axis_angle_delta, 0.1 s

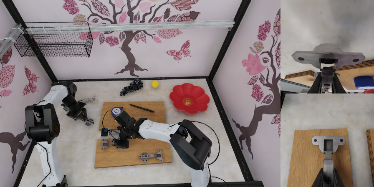R 229 91 73, -3 63 -78, 100 2 -3, 16. L 386 278 63, -17 -30 -94, 89 -46 -1, 16. Camera -115 -47 891, 63 -1 -77, -2 -100 -1

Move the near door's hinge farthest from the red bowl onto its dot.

right position: -1.1 -0.1 2.2; rotation: 0.91 -0.41 0.00 2.7; gripper: 0.0
left position: -0.5 -3.2 2.0; rotation: 0.08 -0.10 0.99 7.5; gripper: 0.0
